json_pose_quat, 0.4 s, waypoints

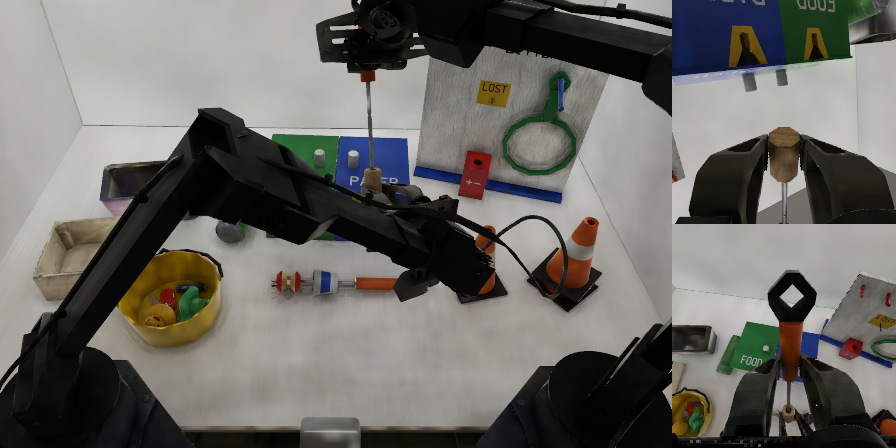R 406 -43 361, 74 11 -66, 15 -99 0, 20. L 327 -58 194, 86 48 -16, -46 87 15, 23. Camera -257 -6 697, 72 1 -70, 1 -100 0
{"right": {"position": [0.406, -0.043, 0.361], "rotation": [0.030, -0.909, -0.070, -0.410], "gripper": 0.020}, "left": {"position": [0.327, -0.058, 0.194], "rotation": [0.614, -0.135, 0.748, 0.212], "gripper": 0.023}}

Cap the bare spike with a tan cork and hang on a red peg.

{"right": {"position": [0.402, -0.044, 0.351], "rotation": [0.028, -0.910, -0.073, -0.408], "gripper": 0.000}, "left": {"position": [0.327, -0.057, 0.194], "rotation": [0.614, -0.136, 0.748, 0.211], "gripper": 0.000}}
